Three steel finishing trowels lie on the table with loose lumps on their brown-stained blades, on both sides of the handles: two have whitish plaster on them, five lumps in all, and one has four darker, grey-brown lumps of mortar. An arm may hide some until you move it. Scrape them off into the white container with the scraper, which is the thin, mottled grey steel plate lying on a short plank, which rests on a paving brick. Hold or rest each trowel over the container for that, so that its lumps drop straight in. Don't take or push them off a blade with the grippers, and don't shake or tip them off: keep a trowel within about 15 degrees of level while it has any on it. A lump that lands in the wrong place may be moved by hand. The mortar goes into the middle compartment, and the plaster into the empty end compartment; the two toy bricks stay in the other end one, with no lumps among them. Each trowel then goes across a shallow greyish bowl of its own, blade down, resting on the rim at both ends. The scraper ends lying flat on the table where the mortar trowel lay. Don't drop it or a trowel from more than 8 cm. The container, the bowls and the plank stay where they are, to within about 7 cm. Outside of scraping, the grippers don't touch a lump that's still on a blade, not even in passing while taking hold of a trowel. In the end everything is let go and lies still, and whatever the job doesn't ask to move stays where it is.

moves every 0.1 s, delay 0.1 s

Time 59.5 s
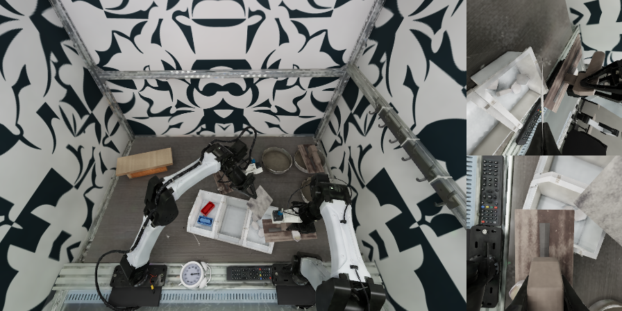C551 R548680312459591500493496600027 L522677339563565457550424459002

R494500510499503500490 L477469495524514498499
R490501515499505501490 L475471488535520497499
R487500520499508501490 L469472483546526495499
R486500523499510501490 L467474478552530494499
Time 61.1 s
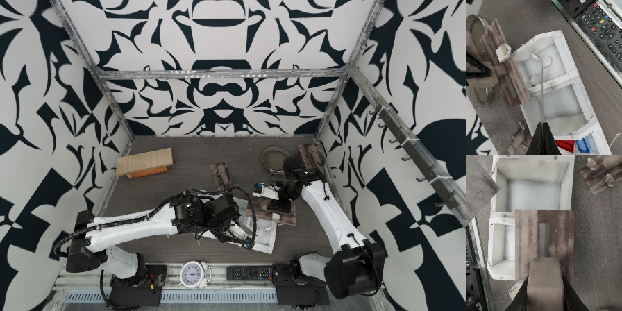C551 R533680332458590507520502598027 L505673309547585524442550435002

R499501510502502499490 L512488517521503497499
R500500509503501499490 L510486517515500495499
R500500509503501499490 L506489515510498496499
R500500509503501498490 L504491513508497496499
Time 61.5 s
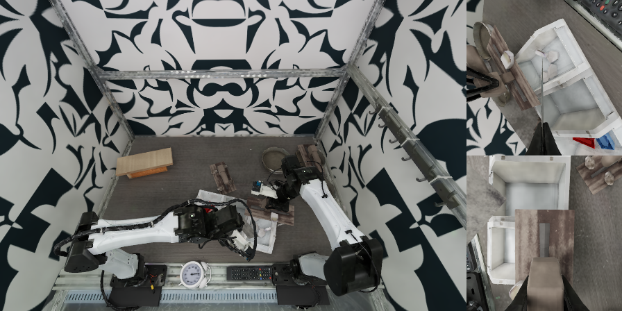C551 R532681333458590507522503597027 L507674310548581534437559450002

R500500508503501498490 L504490511507497496499
R500500507503500499490 L504491511506497496499
R501500505 L503491509505497497499
R501500503 L502494506503498498499
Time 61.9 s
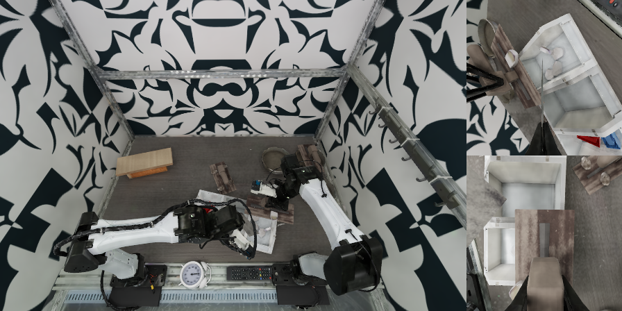C551 R532681335458591509523501597027 L507673312549579538438562451002

L501497504
L501498502
hold
hold
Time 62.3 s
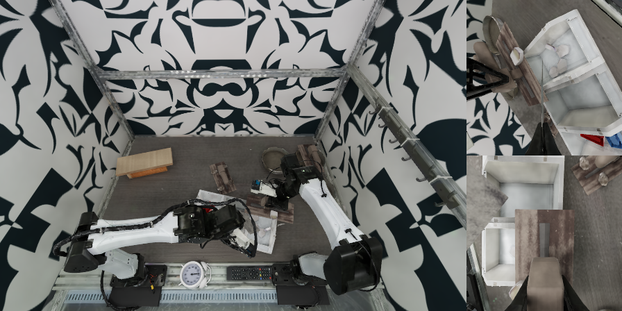C551 R532681335459591509523500597027 L508672313549577540439564452002

hold
R499500500 L509498500499499499499
R497501500501500499490 L517497500498498497499
R491501501 L530499497498497499499
R486501503 L540505493498498501499
R481500504 L550509489498498503499
R479500506 L552512489498498504499
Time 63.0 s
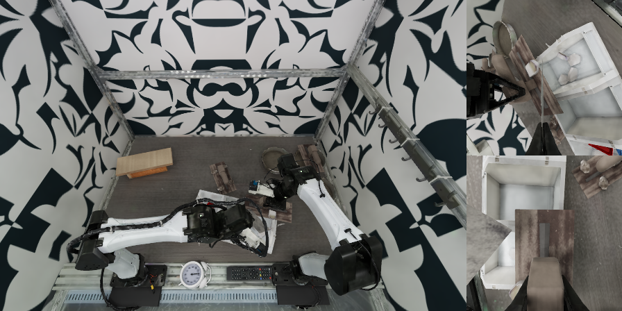C551 R530681335459591509521499598027 L517670312552575540442566452002

R480499507 L549512493499498504499
R481499507500503501490 L544513496499498503499
R486499506500504501490 L532517504499499503499
R490500505500503501490 L525520511498500502499
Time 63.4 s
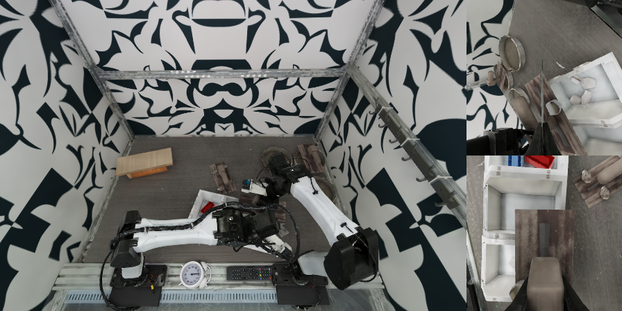C551 R524681337459591509520500598027 L535671310552575540442566452002

R494499504 L511530514498500504499
R497499503 L505537513498501505499
R502502497499501499490 L500527510498501502499
R507505491498500498490 L497518505499501500499
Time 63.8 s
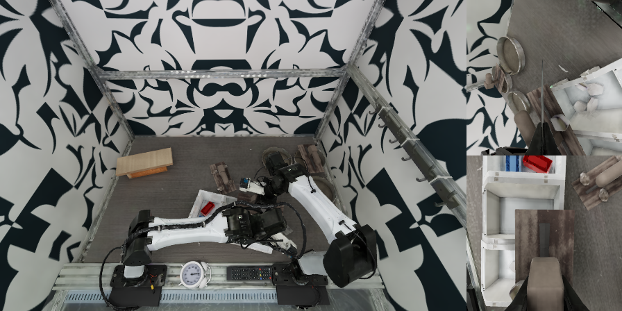C551 R522681337459591509522500598027 L538675313551576540441565452002

R509503490498500500490 L496513500
R511502488498499501490 L495506499
R513500487 L489505498
R515497487499499502490 L485505498
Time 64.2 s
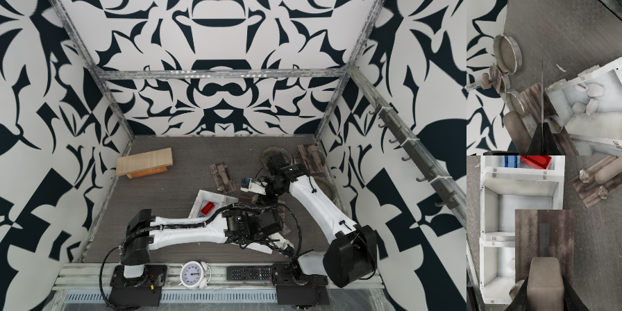C551 R524681338460591509522500598028 L537679314552575541442566453002

R514498487 L482504493
R513500488 L480505489498498501499
R511502489 L478506484497498502499
R509503490498499501490 L477506482497498502499
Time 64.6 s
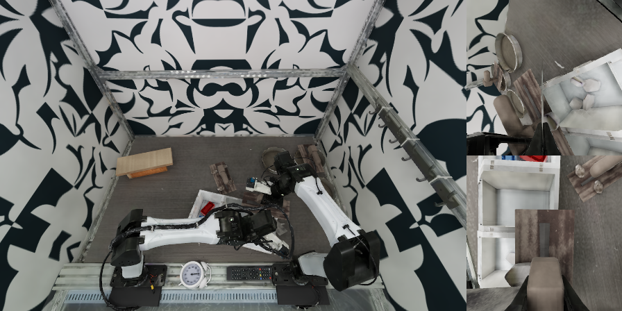C551 R529680338460591511522498597028 L533678313553574541443567453002

R506503490 L475504479498499504499
R503502490498500502490 L473501479499500506499
R502502490497500502490 L477492485499500505499
R501502489497500502490 L481483490500499504499
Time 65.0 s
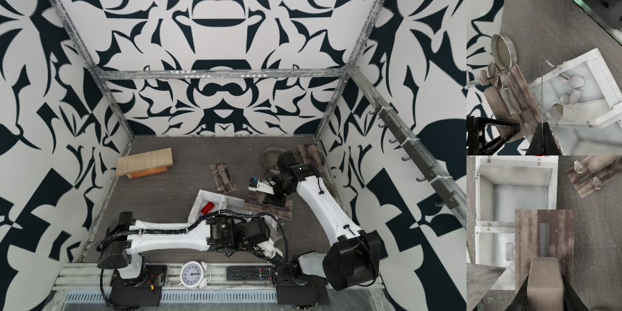C551 R531680338460591511522498597028 L527677307552575540441566453002

R500503489497500502490 L486487495500499503499
R499503489497500502490 L491492496
R499502489497500502490 L494495497
R500502490497500502490 L496497497
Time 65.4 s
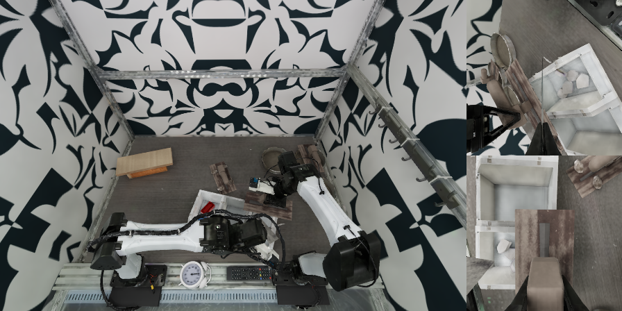C551 R531680337460591511523498597028 L524674306551576541440565454002

R500502493 L497496497
R500502496 L497496497
R500501498 L498496498
L499496499
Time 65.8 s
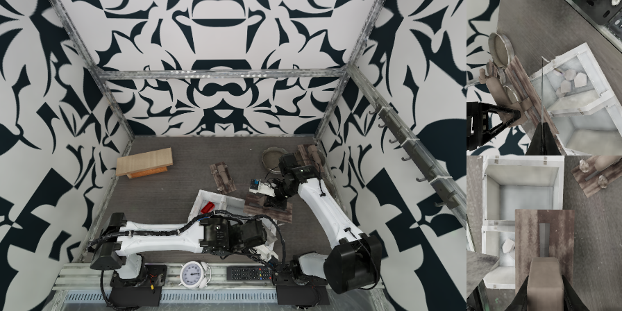C551 R531681335458590509523501597028 L523674305550577541439564453002

L499497500
hold
hold
hold
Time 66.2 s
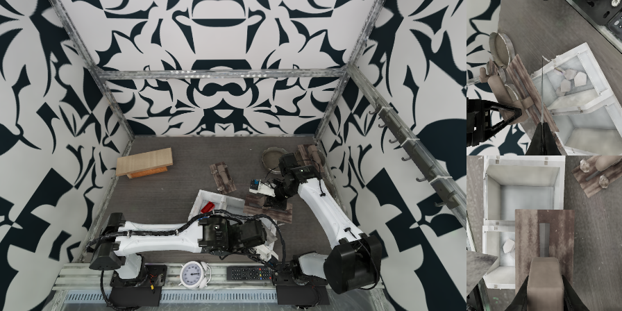C551 R531681335458590509523501597028 L523673305550577541440564453002

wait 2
R504497511501504498490 L494506503496497500499
R508493521502509496490 L487512506493494500499
R514486546503518497490 L474510513488486496499
R519480568505525498490 L463509518483480493499
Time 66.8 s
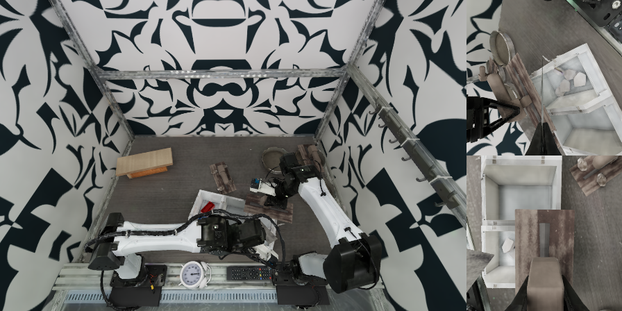C551 R532680337459591510526501597028 L522673305550577540442564449002

R526480589505534498490 L453505526478471489499
R530482599504539498490 L450502528475467486499
R532487605504543499490 L447504528472464485499
R534491607504546499490 L446507527471463485499
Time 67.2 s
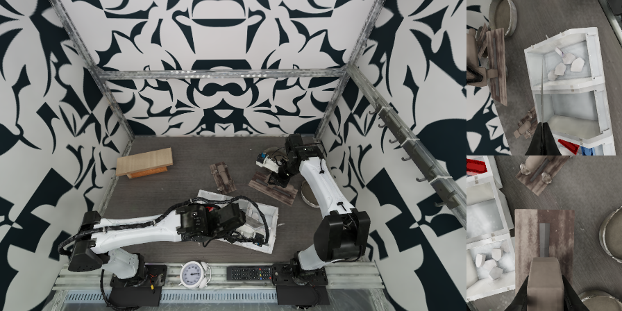C551 R539675361465591523554500584028 L507670315548577541469559425002

R535498606504547500490 L446511525470463485499
R536502606504548500490 L447513523469464485499
R536513602504547499490 L448514523468464484499
R537522596503547498490 L449514522468465483499
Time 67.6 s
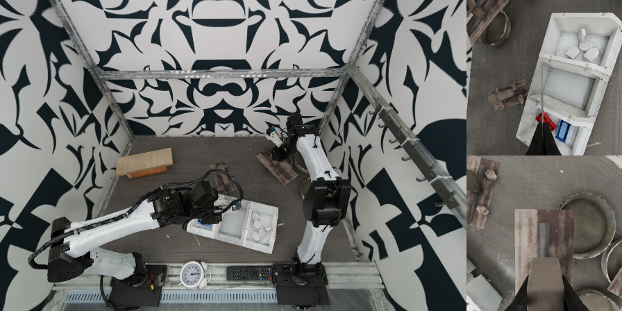C551 R548676392477591534584501554028 L489667327546579541514539409002

R531527583504541499490 L451515521468465483499
R526527573506535501490 L452516519468466483499
R519526544504524500490 L454512521469467481499
R514523525502515499490 L455508523470468479499
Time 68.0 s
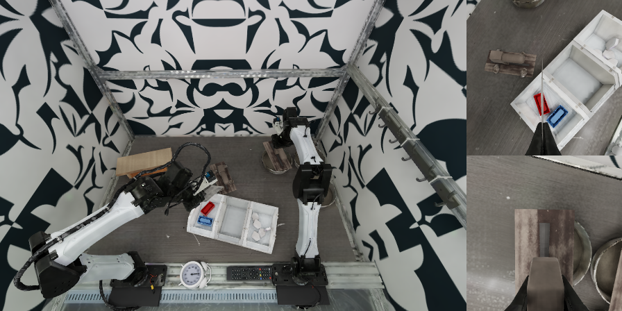C551 R555688416489592539598503521028 L471667338544580540556510418002

R510510513503509497490 L456512523469468479499
R507502513505506497490 L458515522468468479499
R507501513505505497490 L464514520471472480499
R506499513505504497490 L469512519473475480499
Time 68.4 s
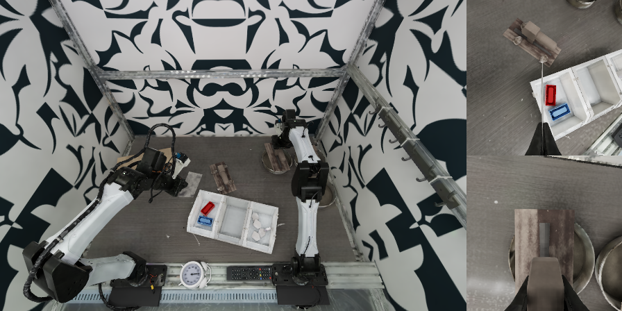C551 R556693417491592537599504514028 L453668349544581538583479449002

R506498514506504497490 L480507510480483484499
R506498514506504496490 L489503504486489488499
R505498512505503497490 L499502499491496492499
R504499509503502498490 L504505498493500494499
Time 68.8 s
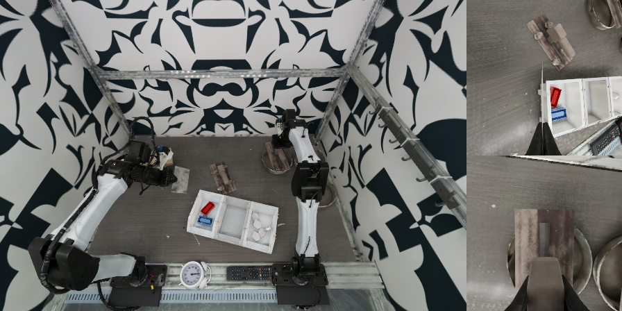C551 R557692419493592540599503512028 L443668354546581536589462473002

R502501505 L505507498494502496499
R500501503 L504507498495502497499
R499499502 L503508499495502497499
R499496502 L503507499495502497499
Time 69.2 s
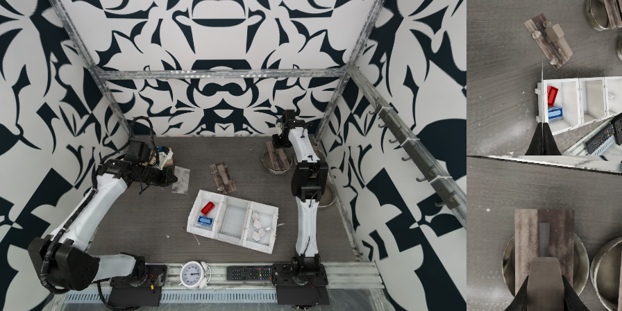C551 R558693420495591540599501510028 L444667354547581535588460474002

R499495502 L503507500496502497499
R500495502 L502504500498502498499
R500497501 L502501499
hold
